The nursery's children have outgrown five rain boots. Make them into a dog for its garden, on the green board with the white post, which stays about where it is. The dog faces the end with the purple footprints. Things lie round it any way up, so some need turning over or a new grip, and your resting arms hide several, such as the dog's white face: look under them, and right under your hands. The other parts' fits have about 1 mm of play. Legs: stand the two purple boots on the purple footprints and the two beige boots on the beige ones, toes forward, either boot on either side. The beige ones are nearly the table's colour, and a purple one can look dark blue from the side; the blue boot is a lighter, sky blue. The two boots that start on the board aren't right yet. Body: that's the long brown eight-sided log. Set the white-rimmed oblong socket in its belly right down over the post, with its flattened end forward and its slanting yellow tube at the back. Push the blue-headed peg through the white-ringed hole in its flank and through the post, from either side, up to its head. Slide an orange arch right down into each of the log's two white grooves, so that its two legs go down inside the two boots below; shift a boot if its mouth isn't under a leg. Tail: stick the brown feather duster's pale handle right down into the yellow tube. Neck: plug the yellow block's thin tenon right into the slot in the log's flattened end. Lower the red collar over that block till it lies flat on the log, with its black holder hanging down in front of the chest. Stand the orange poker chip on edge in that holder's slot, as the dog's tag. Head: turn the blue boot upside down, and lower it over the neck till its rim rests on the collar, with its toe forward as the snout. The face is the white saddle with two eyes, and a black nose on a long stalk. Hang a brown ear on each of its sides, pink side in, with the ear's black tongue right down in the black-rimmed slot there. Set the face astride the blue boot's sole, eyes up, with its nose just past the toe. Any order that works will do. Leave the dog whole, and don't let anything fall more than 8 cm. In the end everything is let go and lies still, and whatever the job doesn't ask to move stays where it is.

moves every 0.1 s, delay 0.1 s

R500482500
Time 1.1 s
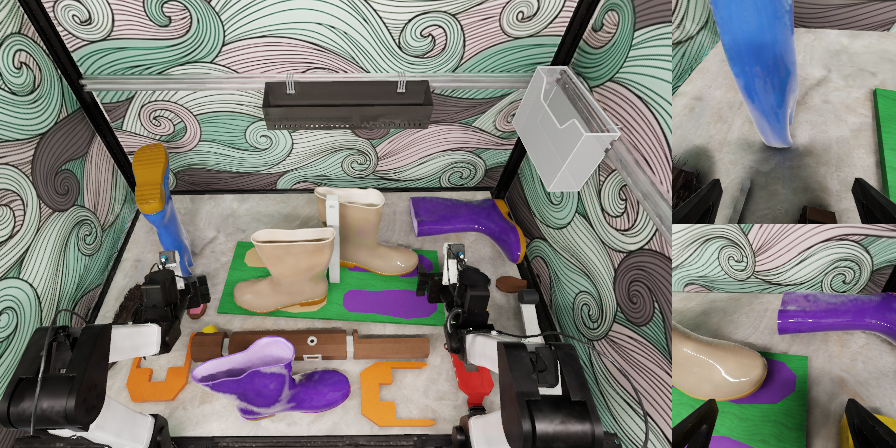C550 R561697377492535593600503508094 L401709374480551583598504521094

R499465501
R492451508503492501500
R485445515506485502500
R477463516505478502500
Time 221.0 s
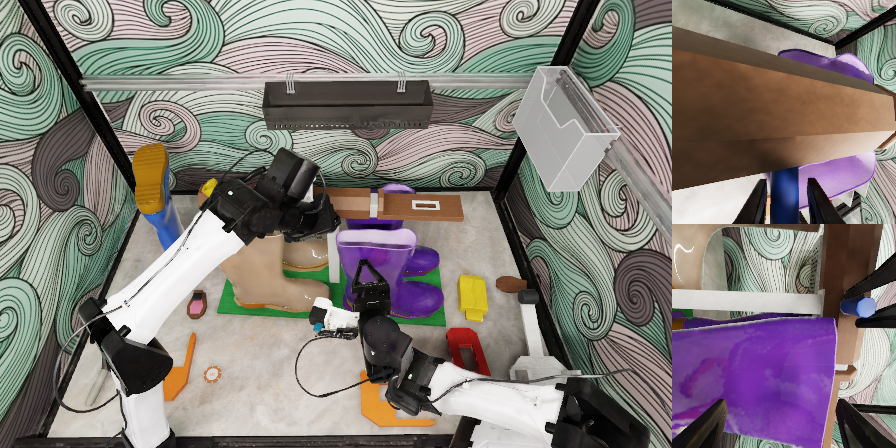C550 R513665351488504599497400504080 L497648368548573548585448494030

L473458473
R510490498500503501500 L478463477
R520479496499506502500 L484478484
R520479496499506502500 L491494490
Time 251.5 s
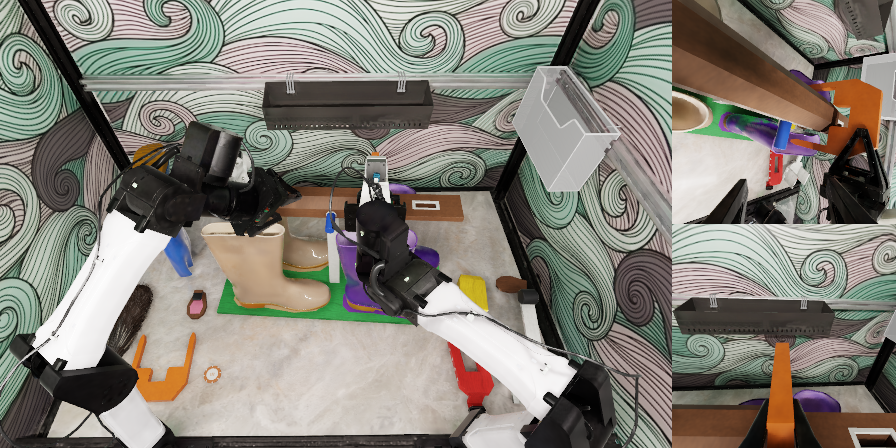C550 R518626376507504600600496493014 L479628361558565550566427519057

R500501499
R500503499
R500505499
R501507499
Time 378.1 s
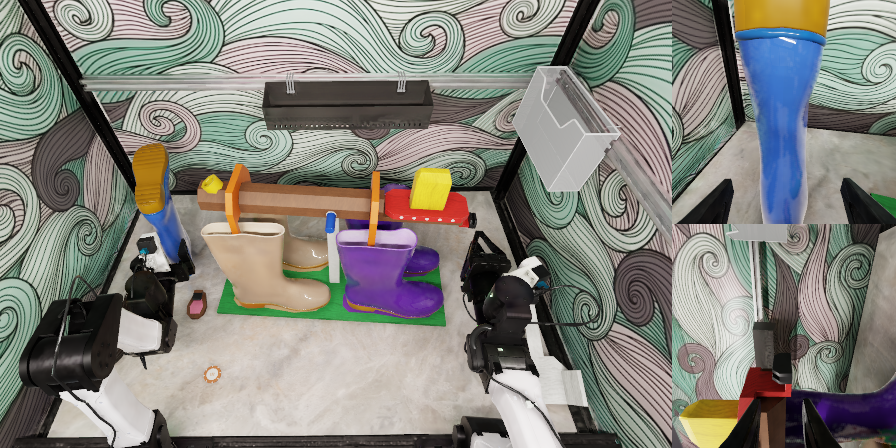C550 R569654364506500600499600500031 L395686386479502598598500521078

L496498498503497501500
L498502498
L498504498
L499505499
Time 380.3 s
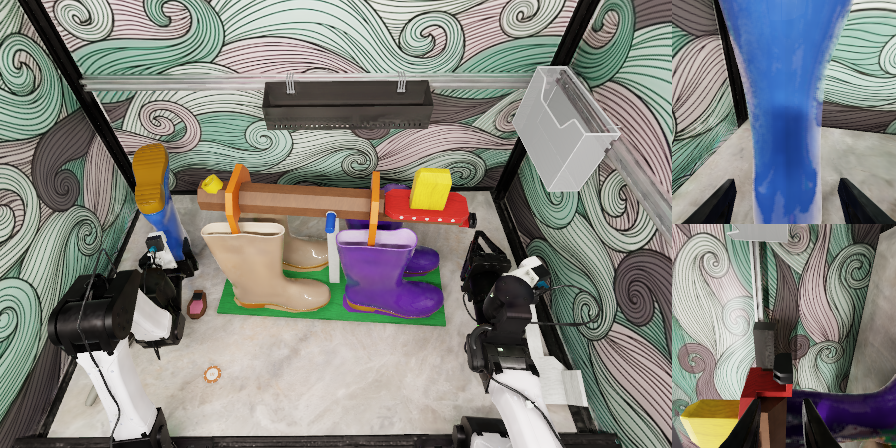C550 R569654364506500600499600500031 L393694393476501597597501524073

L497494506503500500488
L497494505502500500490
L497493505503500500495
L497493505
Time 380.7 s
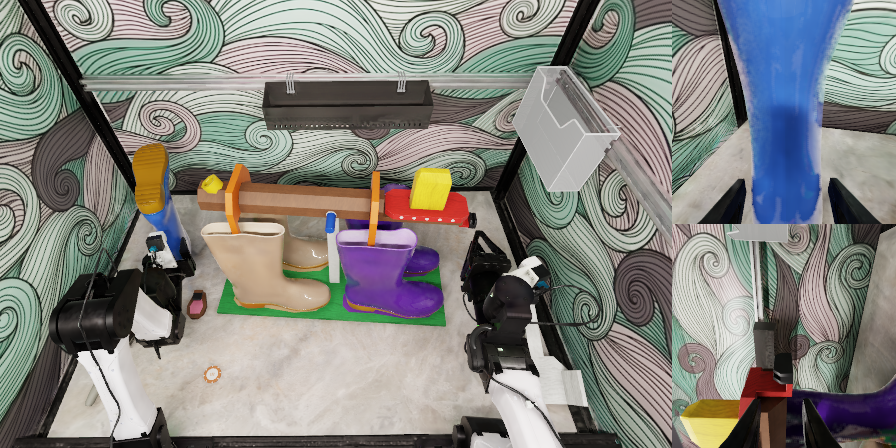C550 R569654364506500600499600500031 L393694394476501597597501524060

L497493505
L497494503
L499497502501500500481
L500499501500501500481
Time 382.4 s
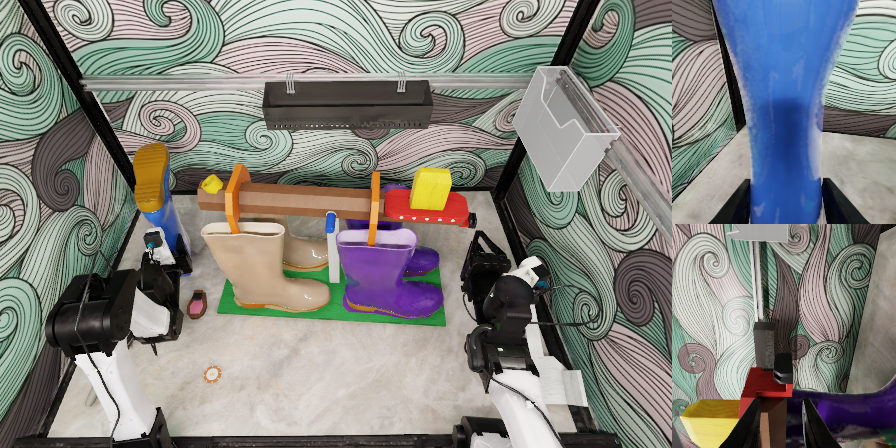C550 R569654364506500600499600500031 L392692395477501597597501523050

L501456499504499500490
L501459500508499501490
L500461501511499501490
L501462501512499501490
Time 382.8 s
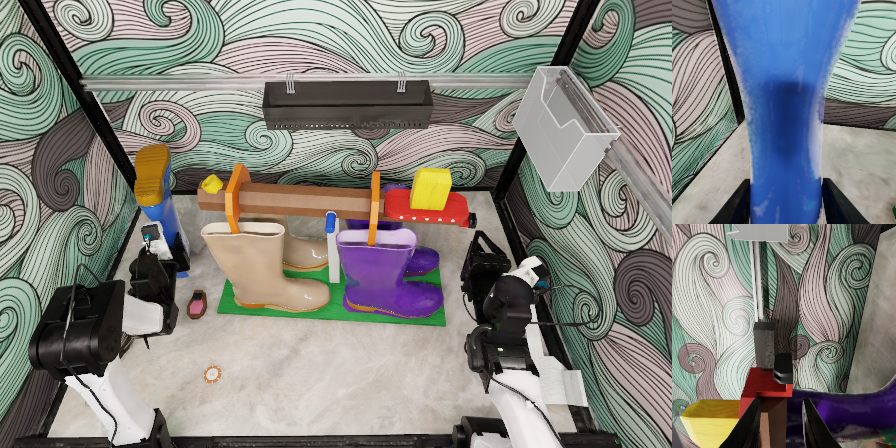C550 R569654364506500600499600500031 L392690395477509597597502523050

L501462501512499501490
L501462501512499501490
L500462501512499501490
L501464501512499501490
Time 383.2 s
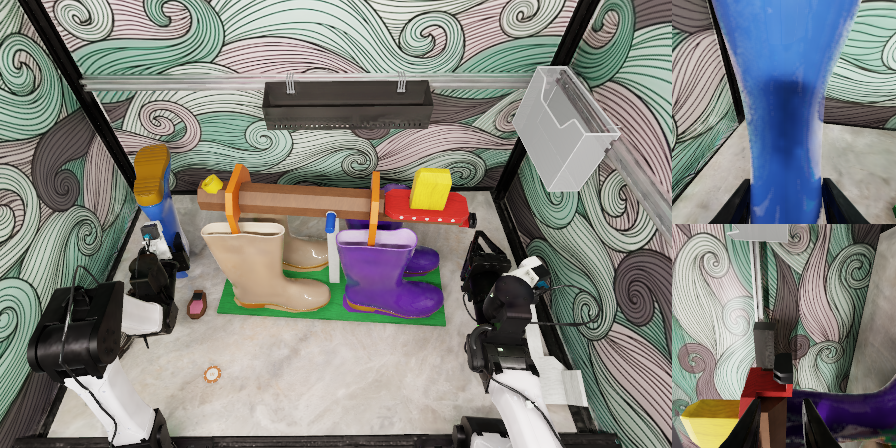C550 R569654364506500600499600500031 L392690394477510597597502523050

L501465502513500501490
L501469502512500501490
L502474502511501502490
L502478502509501502490
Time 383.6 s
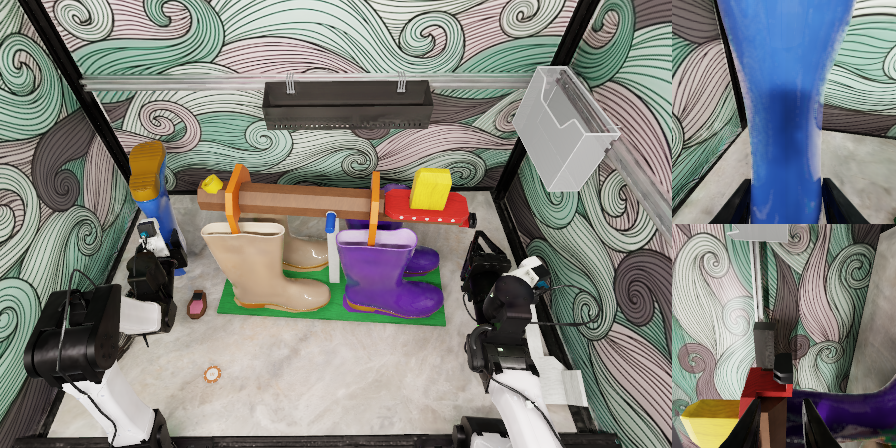C550 R569654364506500600499600500031 L391686395475507597597501525050

L502482501508501501490
L501487501506501501490
L500492500504500501490
L500497500
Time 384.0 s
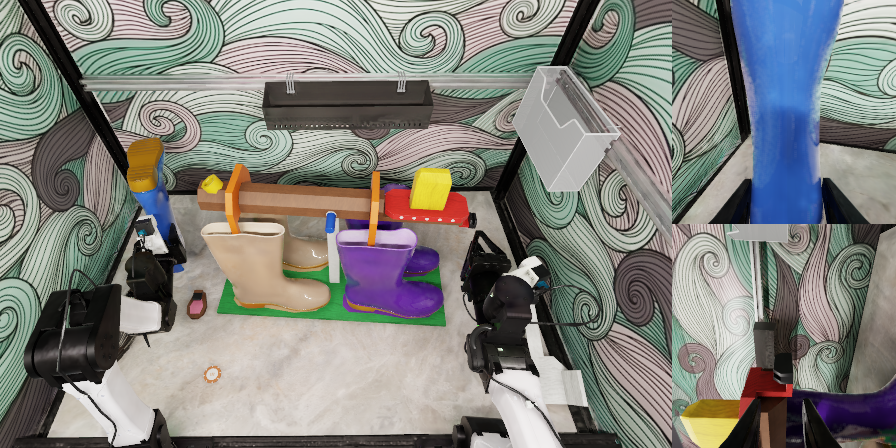C550 R569654364506500600499600500031 L391681395475500597597500525050

hold
hold
hold
L500502500
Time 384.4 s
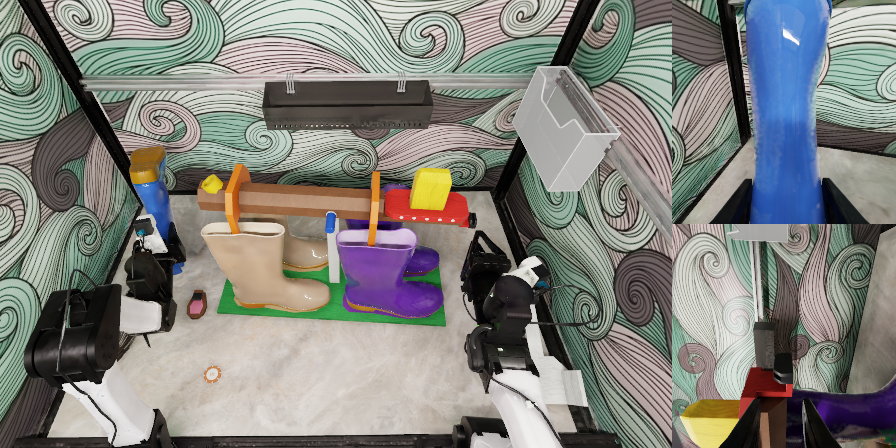C550 R569654364506500600499600500031 L391680395475498597597500525050

L500502500
L500504500
hold
hold
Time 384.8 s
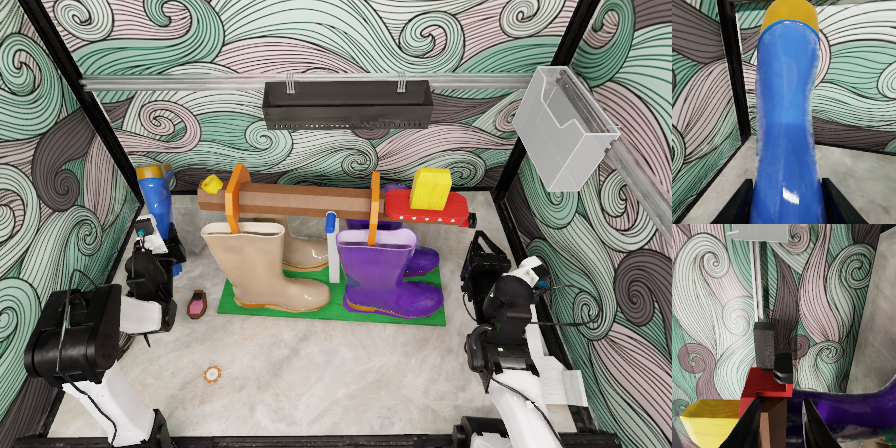C550 R569654364506500600499600500031 L391681395475499597597500525049

L500489500
L500479499
L500470499
L500463500
L500473501
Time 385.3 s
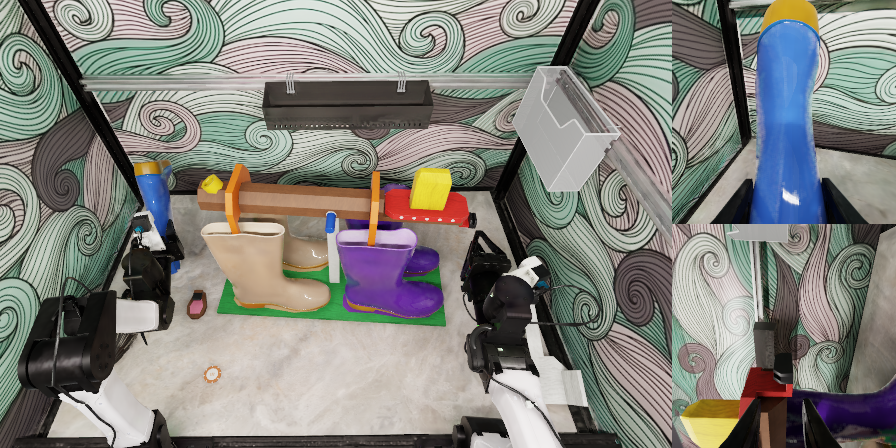C550 R569654364506500600499600500031 L391675395475498597597500525049

L500490501
L500506501495500500490
L500514501493500499490
L500512501494500499490
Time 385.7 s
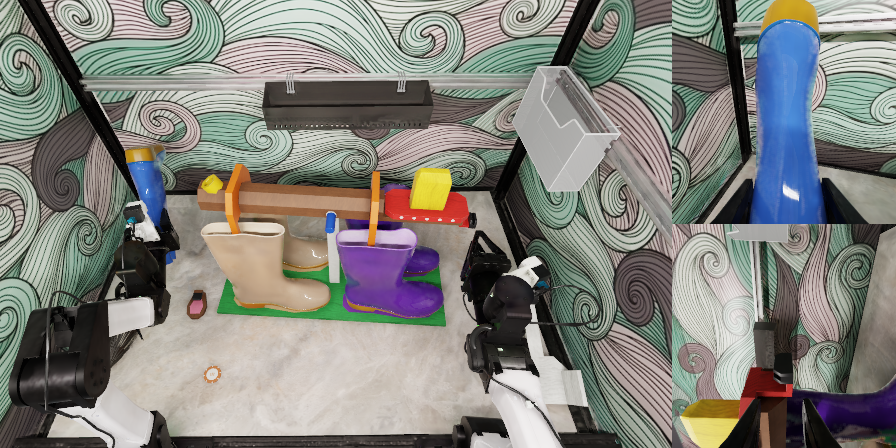C550 R569654364506500600499600500031 L391668395475494597597500525049

L500509500495500499490
L500505500497500500490
hold
L500498500
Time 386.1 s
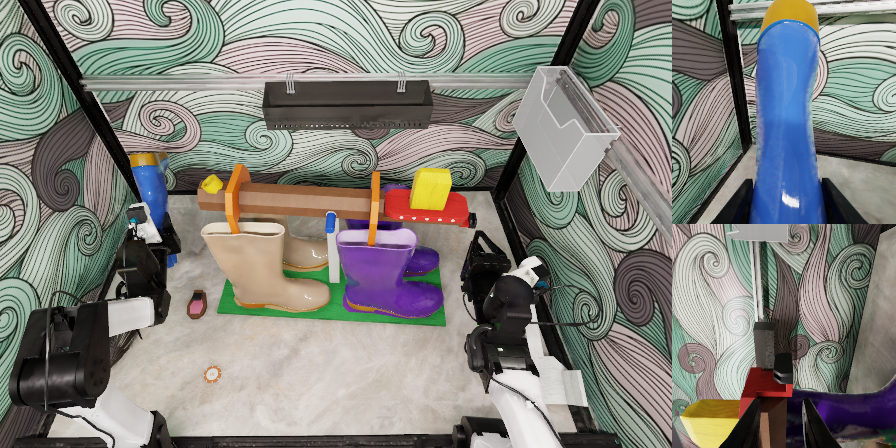C550 R569654364506500600499600500031 L391672395475500597597500525049

L500496500
L500495500
L500495500
L500495500
L500495500
L500495500
L500495500
L500496500
L500497500
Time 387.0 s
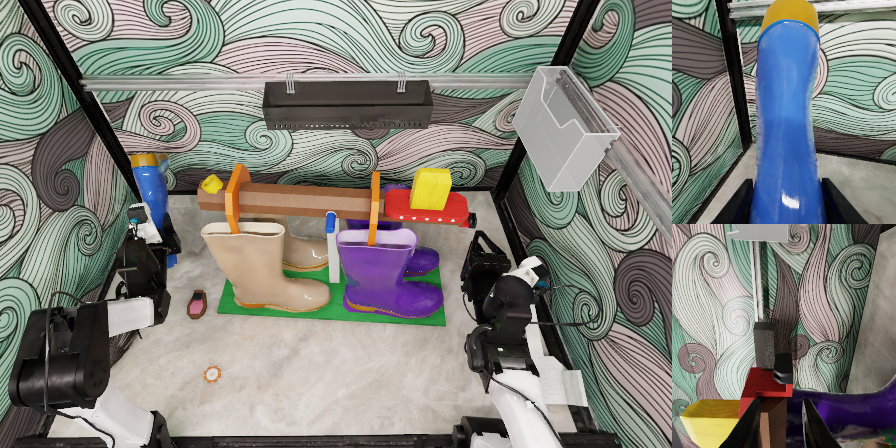C550 R569654364506500600499600500031 L391672395475500597597501525049

L499497500
L499497500
R498484496500495502509 L506483495501503500490
R496468492500490503509 L512469489500506500490
R491449486500485505515 L521453481499510501490
R487444483498481507510 L528447476499514501490
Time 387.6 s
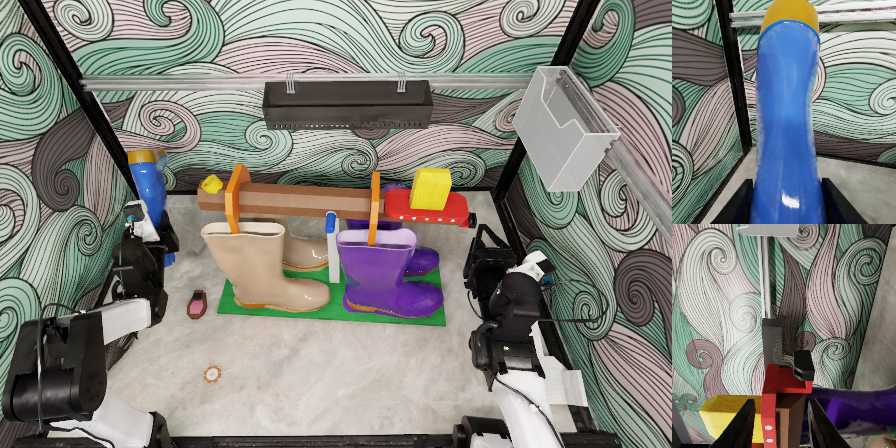C550 R570645363502497600499600503042 L393665392477498597597501523049

R480451484494478509515 L532452474496516501490
R477459487491476510511 L533465474492516501490
R475464491489475511516 L533479473487516501490
R475463494489474511511 L532488474484515502490
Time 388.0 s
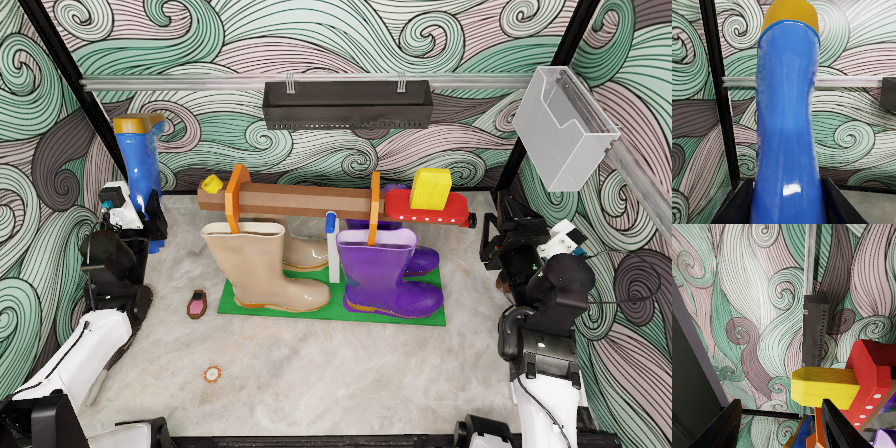C550 R566619356485489598494599511061 L401637382489486598599501511049

R473465501488474511515 L531493472483515502490
R472464504488473511511 L531492471483515502490
R474475506489476510513 L528495473485514501490
R479486507489480508508 L526497477486512501490
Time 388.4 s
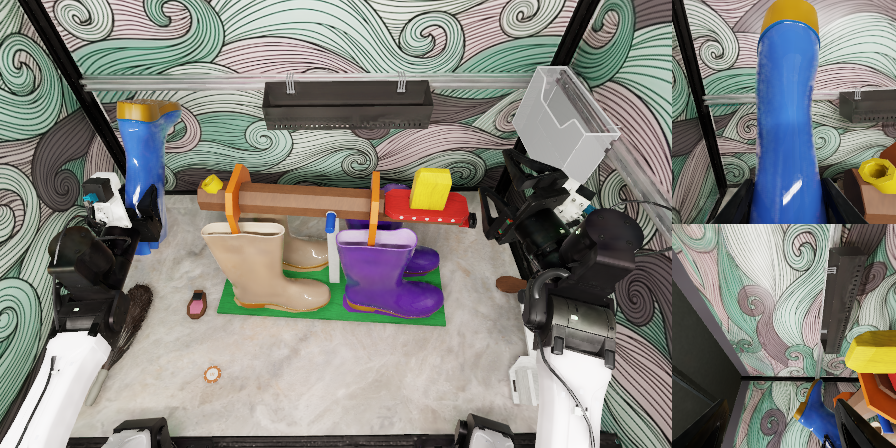C550 R559599356463489592486599506080 L410622370503489599600505498049

R483497510489483507500 L524501480487511501490
R488501506491488506500 L525504483487511501490
R493505503493493504500 L526504483487511501490
R496510501493496504500 L527503483488512501490
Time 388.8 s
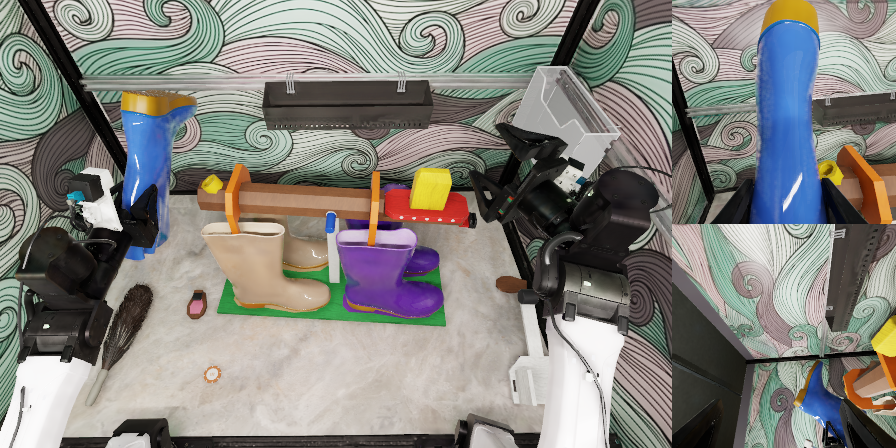C550 R555594359451492587482598499086 L418613361514490599599506487049

R498509501494497503500 L531502484489513500490
R498508502495498503500 L535503486490515500490
R499507502495499503500 L537504488490516500490
R500506502496499502500 L540507493490516499490
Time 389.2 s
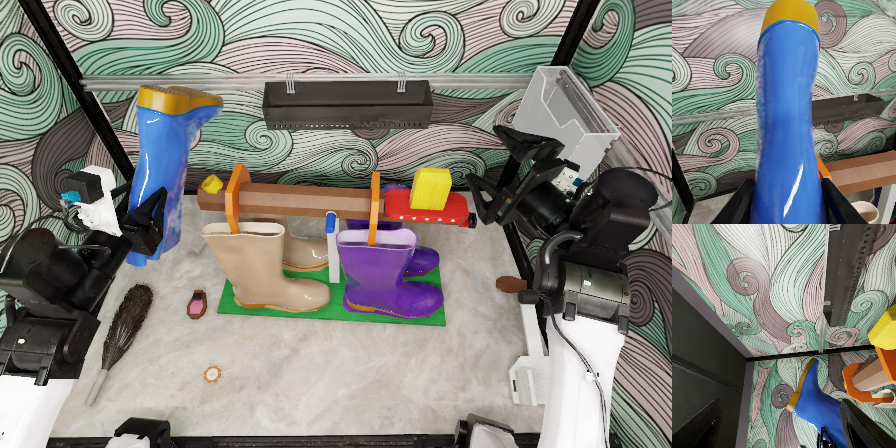C550 R554595359449493586481598496086 L428605352528491596596506473049

R500505502497499501500 L542509497490516499490
R500503502 L543511500490516499490
L544513506490514499490
L545514510490513499490
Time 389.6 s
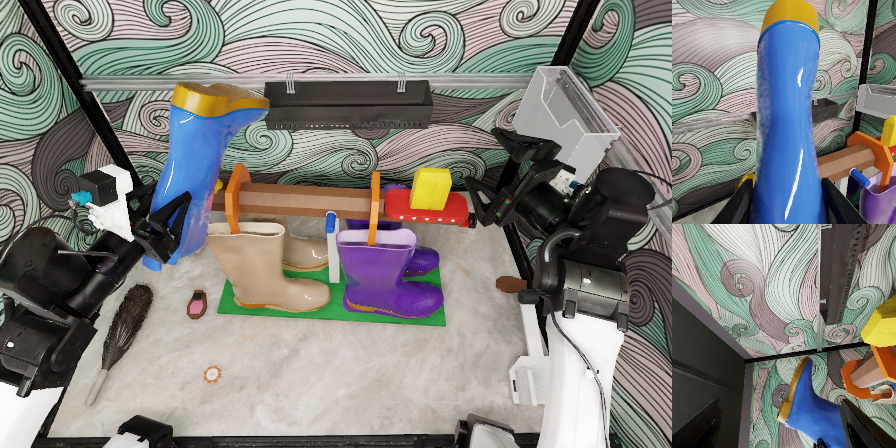C550 R554597359448496585479598492086 L442601346546490588589505454049

L546515512491513500490
L546513512492512500490
L546509511494511499490
L545504510496510498490
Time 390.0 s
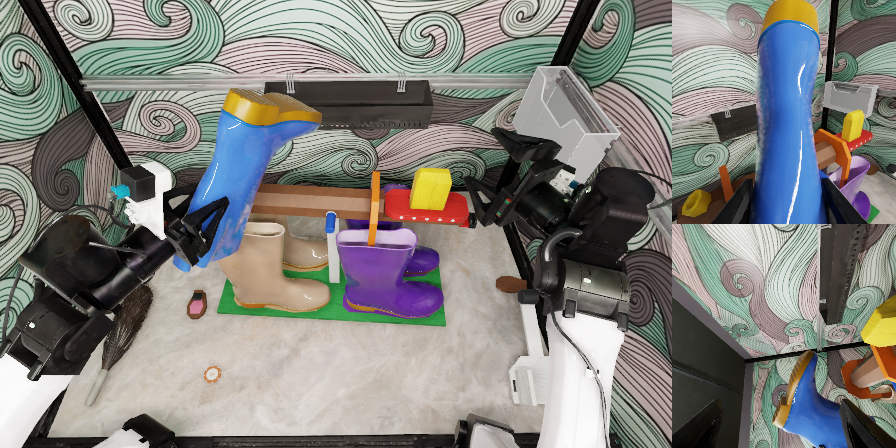C550 R554597359448496585479598492086 L457602345560495579580503440049

L546500508498510497490
L547497507499510496490
L547496506499510495490
L548496505500510495490
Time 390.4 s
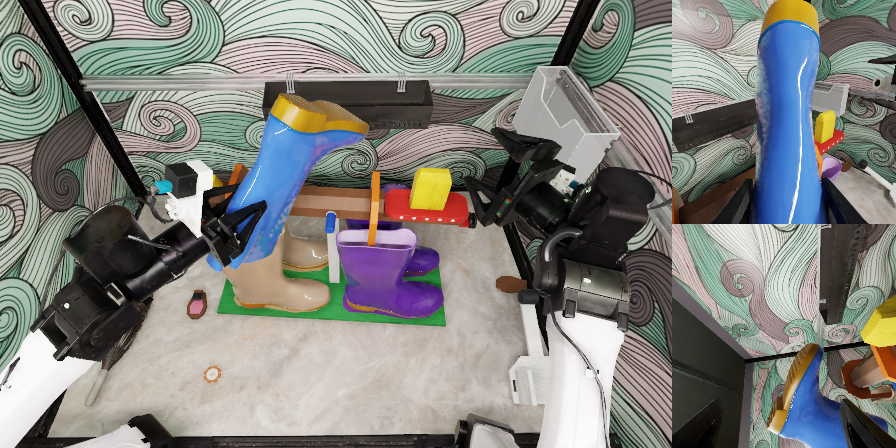C550 R554597359448496585479598492086 L472602344571495570570501429049

L548497504500510496490
L548497504500510496490
L549498503499509496490
L547499502499509496490
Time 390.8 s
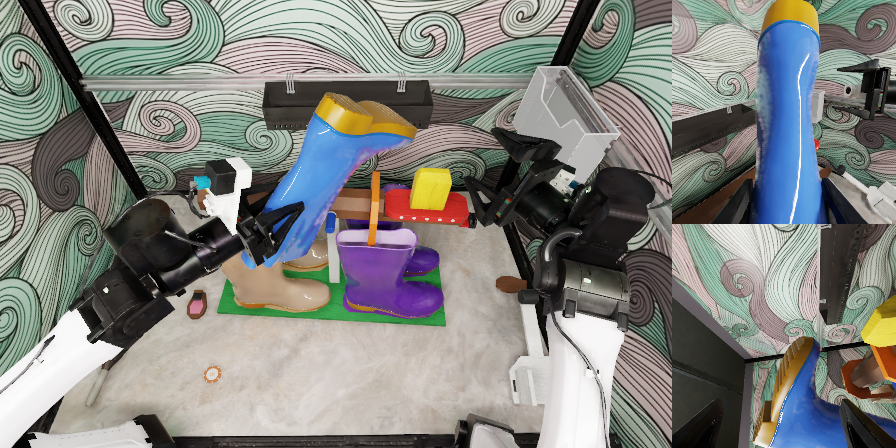C550 R554597359448496585479598492086 L486600342579492561561500421049

L543500501499508496490
L535502503499506497490
L530502503499505497490
L526502504499504497490
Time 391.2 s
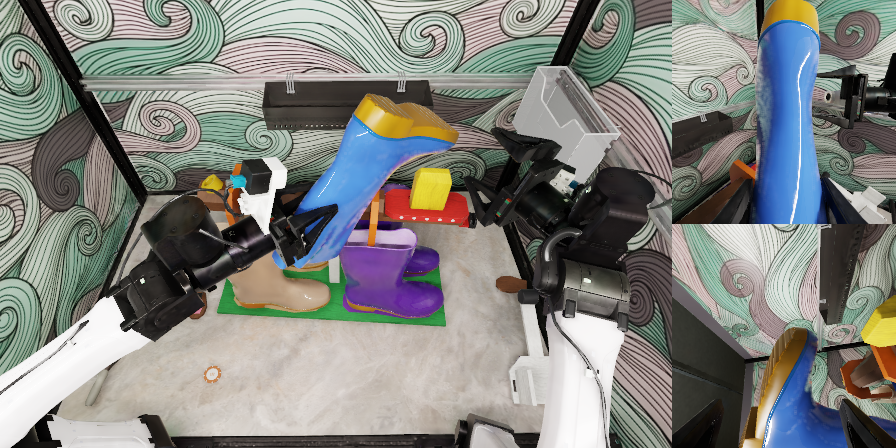C550 R554597359448496585479598492086 L497599341584490554554499416049

L524503504499504498490
L521504504499503498490
L519505504499503499490
L519506504498503499490
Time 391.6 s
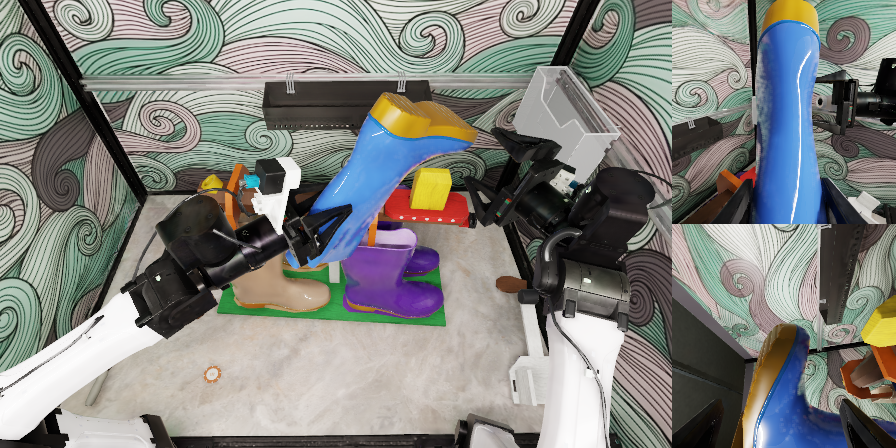C550 R554597359448496585479598492086 L502598340585487551551498414049

L519507505498503500490
L520508505498503500490
L518509505498503500490
L516509505498502500490
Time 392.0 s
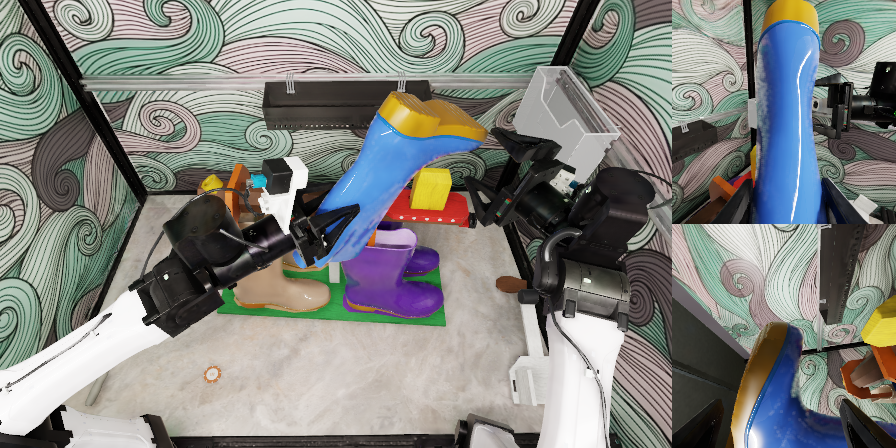C550 R554597359448496585479598492086 L505598339586486549550498413049

L513509505498502500490
L512509506
L511509507
L511510507497501501490
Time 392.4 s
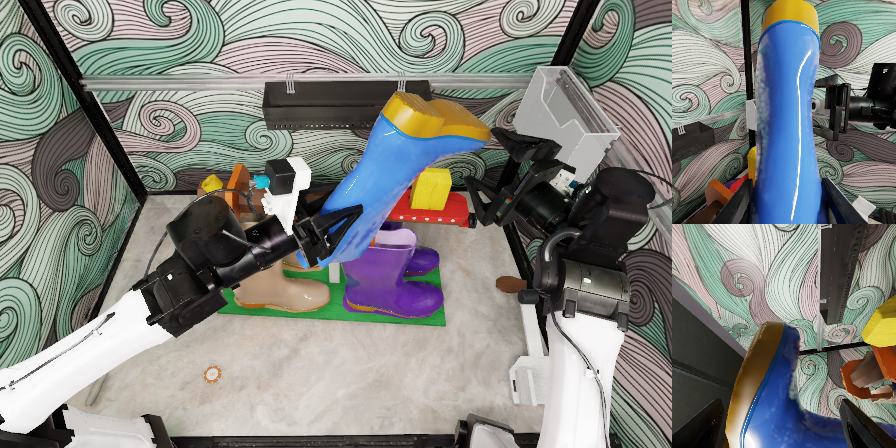C550 R554597359448496585479598493086 L506597339586485548549498413049

L510510506497501502490
L507507503
L502502501
L499498499
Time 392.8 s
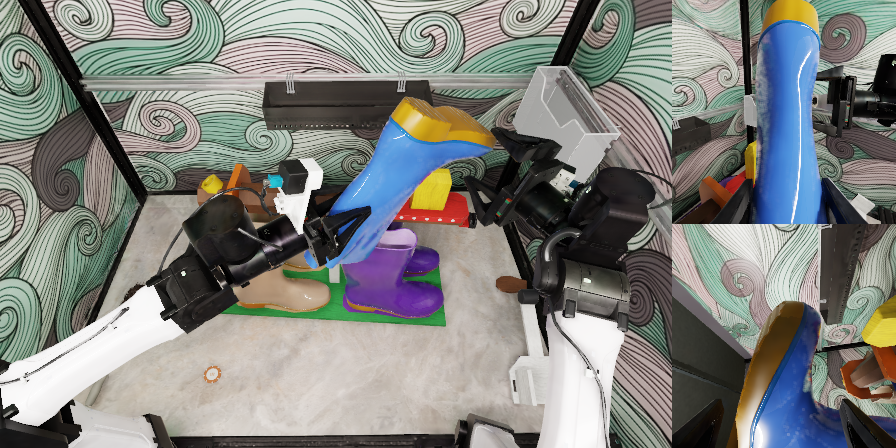C550 R554597359448496585480598493086 L509601341587487548548497412049

L498497498
L499499498
hold
L499502500
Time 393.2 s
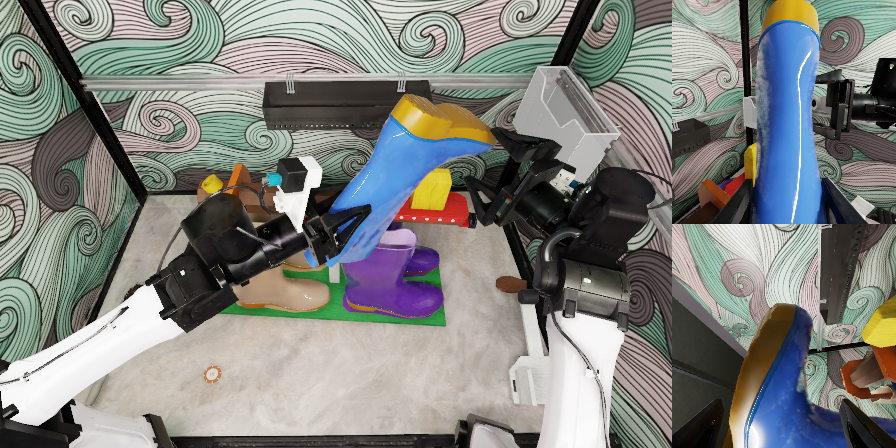C550 R554597359448496585480598493086 L509599341587486548548497412049

L499502500
L499502500
hold
hold
hold
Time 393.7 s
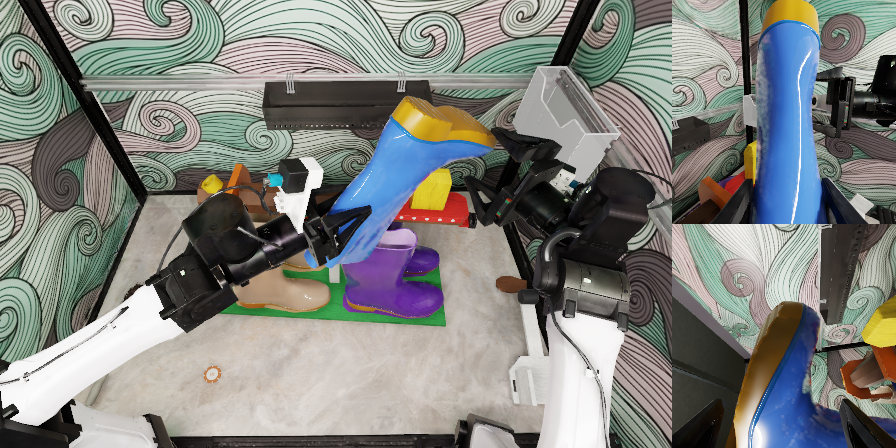C550 R554597359448496585480598493086 L509600341587487548548497412049

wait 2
R502501501501500501500
R503501502502500501500
R504502504503499502500
R506506505502499503500
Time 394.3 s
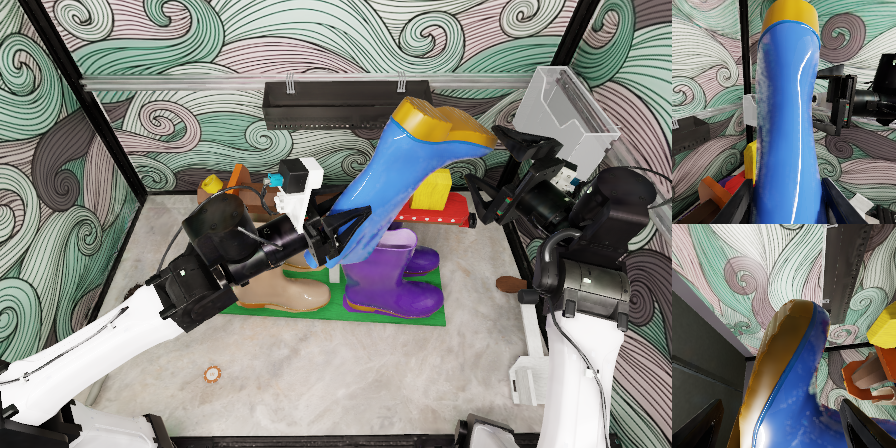C550 R554596359447493585480598496086 L509600341587488548548497412049

R505507505500500503500
R503505503499500503500
R495502511
R491503520498500503500
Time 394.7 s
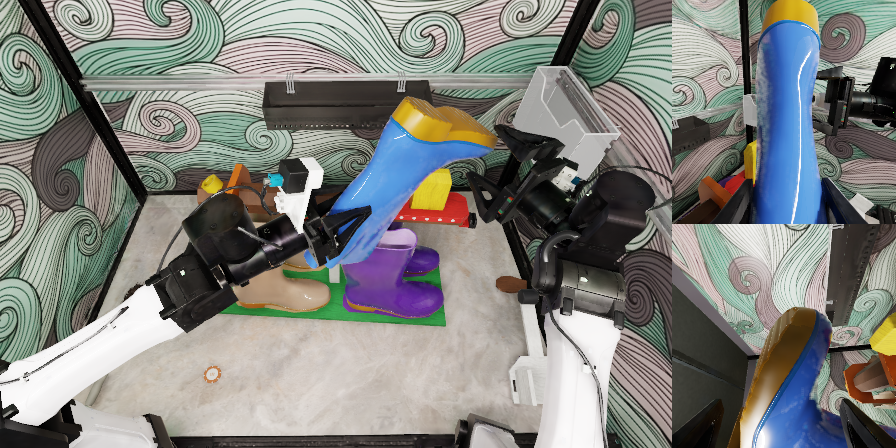C550 R555596360447491585480598498086 L509600341587488548548497412049

R489503523498500503500
R492500522499502502500
R495495516500503502500
R495492513501503501500
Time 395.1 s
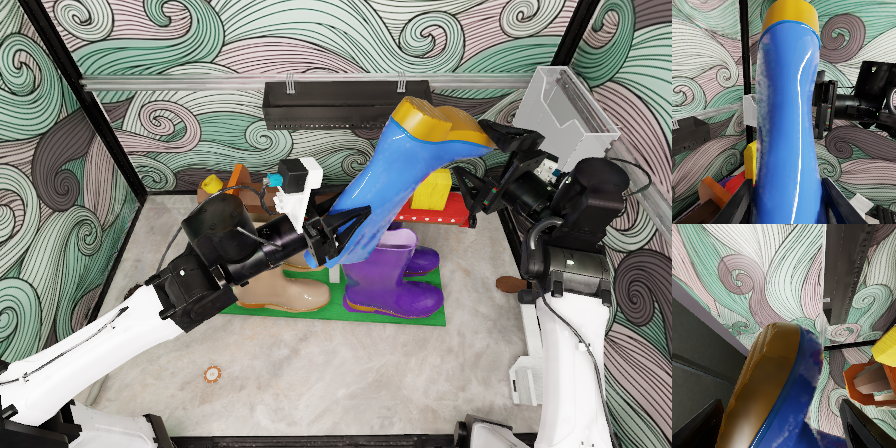C550 R551598367445493583479598495086 L509600340587487548548497412049

R497494509501503501500
R498497508
R499498508
R497497509
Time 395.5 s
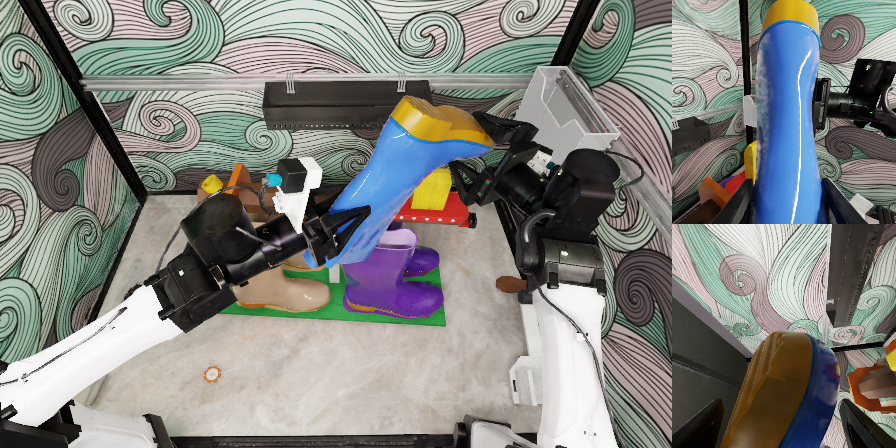C550 R549597370446492584478597495086 L508600340587487548548497412049

R497497509
R498498507
R499498506
R499498505501502500493
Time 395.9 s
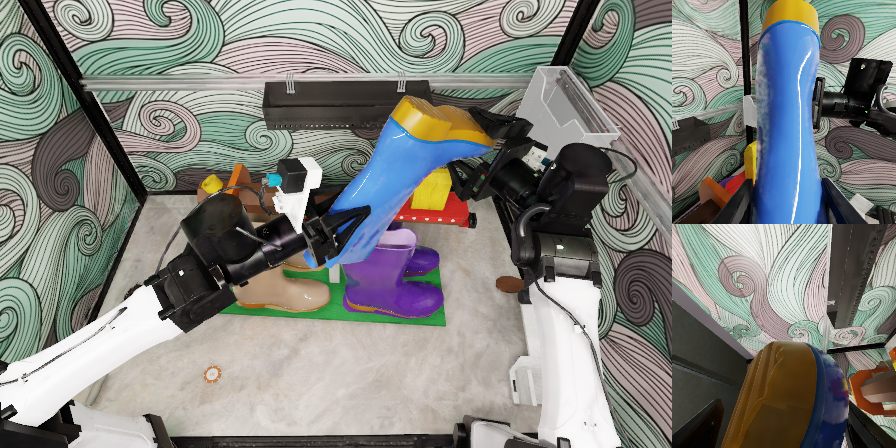C550 R548596372446492584478597495086 L508600340587487548548497412049

R498497505501501500493
R499498504501501500489
R500498503501501500493
R500498501
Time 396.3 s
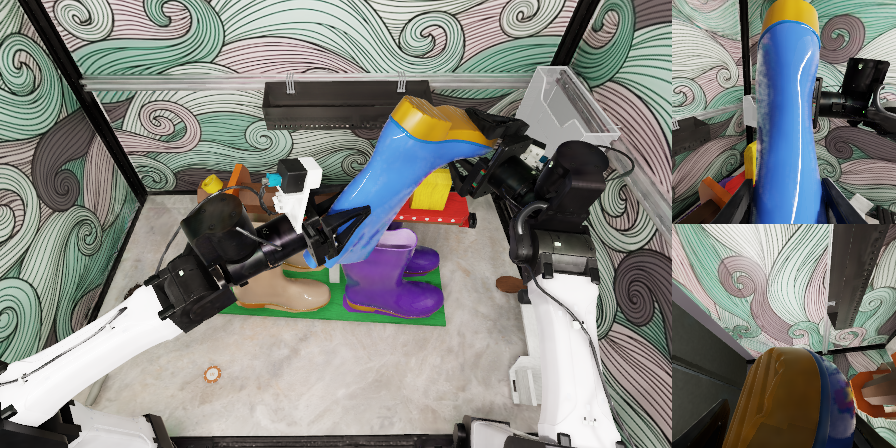C550 R548596373446492584478597496075 L508600340587487548548497412049

R500498501
hold
hold
R500499501500501500481
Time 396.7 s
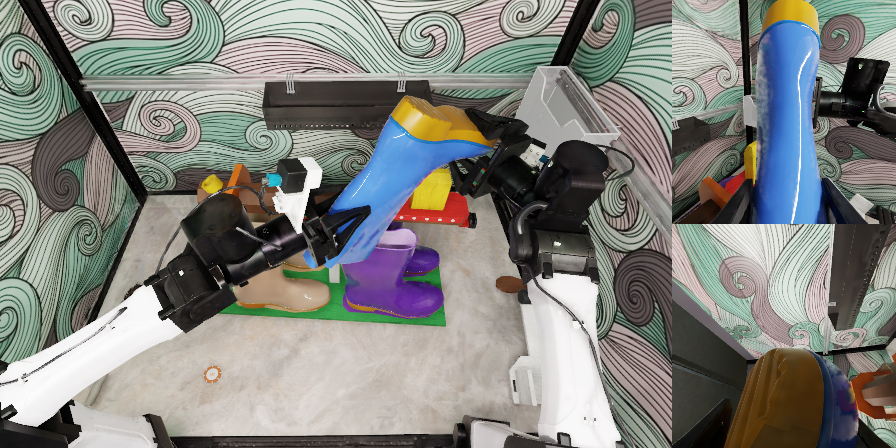C550 R548596373447491584478597496074 L508600340587487548548497412049

R500499501500501500481
R500500500500500500490
R500501500499500501492
R500501500499500501492
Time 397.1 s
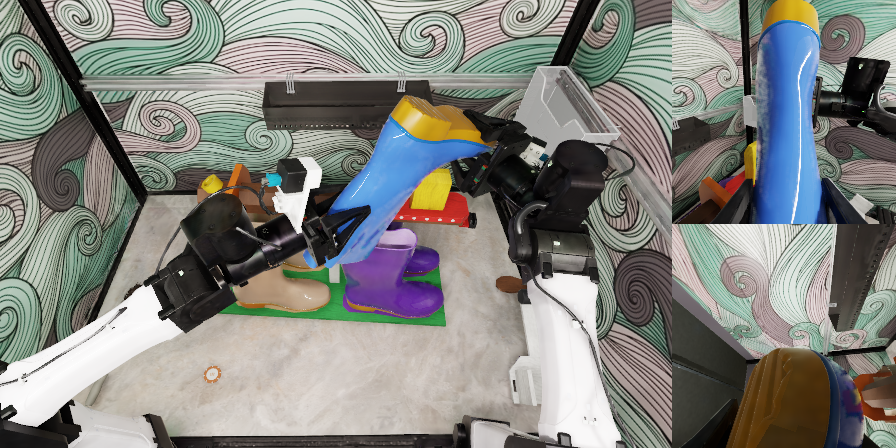C550 R548596373447491584479598497064 L508600340587487548548496412049

R500501500499500501492
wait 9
L500501500500500500531
L500501500500500500531
L502509501498500503520
R500491497504501500490 L511535507492500511500
